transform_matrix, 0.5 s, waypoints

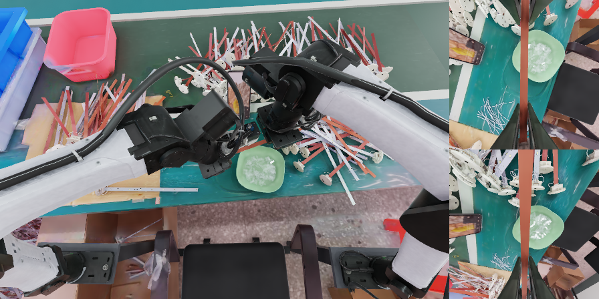R 312 -108 148, 3 2 -100, -93 -37 -4, 10. L 266 9 139, 20 -37 -91, -93 -38 -5, 10. Camera 96 2 610, 37 1 -93, 1 -100 -1
right matrix: 0.368 -0.929 0.032 0.312 -0.930 -0.367 0.022 -0.108 -0.009 -0.037 -0.999 0.148; gripper: 0.010
left matrix: 0.324 -0.926 0.196 0.266 -0.849 -0.376 -0.370 0.009 0.416 -0.046 -0.908 0.139; gripper: 0.010

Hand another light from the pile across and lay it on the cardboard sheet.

right matrix: 0.376 -0.926 0.028 0.311 -0.926 -0.375 0.030 -0.108 -0.017 -0.037 -0.999 0.149; gripper: 0.037
left matrix: 0.325 -0.926 0.195 0.265 -0.850 -0.376 -0.369 0.011 0.414 -0.046 -0.909 0.139; gripper: 0.000
